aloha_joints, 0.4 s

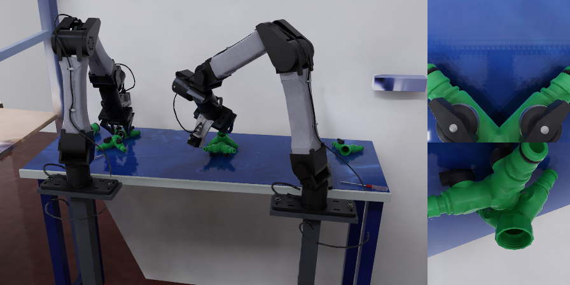R joints 62 104 72 -42 43 -93, 275 -29 115, 69 -15 -71, 43 87 23, 67. L joints 4 101 55 -20 2 3, 378 336 30, 40 0 -92, 0 -100 0, 54. Camera -1010 -241 610, 91 16 -39, 18 -98 0
[0.069, 1.762, 0.956, -0.348, 0.040, 0.058, 0.59, 1.083, 1.815, 1.258, -0.736, 0.757, -1.622, 0.73]

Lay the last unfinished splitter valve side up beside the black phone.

[0.076, 1.502, 1.095, -0.754, 0.040, 0.067, 0.59, 0.958, 1.871, 1.172, -0.412, 0.639, -1.929, 0.74]
